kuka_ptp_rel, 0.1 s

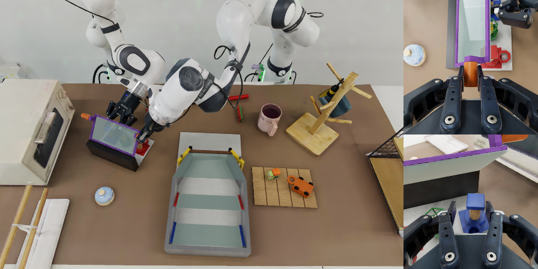R joints 73 -11 -46 -157 -97 118 146, 453 -351 65, 67 -55 -49, -64 -77 -1, 50. L joints -56 41 13 -68 -40 123 91, 554 -205 150, -6 -52 -85, -91 38 -17, 20. Camera 1060 -9 886, -58 1 -82, 1 100 1

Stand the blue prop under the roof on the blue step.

R: PTP_REL {A1 -1.46, A2 -4.80, A3 0.33, A4 -0.60, A5 1.73, A6 0.83, A7 -5.50}
R: GRIP(49.6)
L: GRIP(0.0)
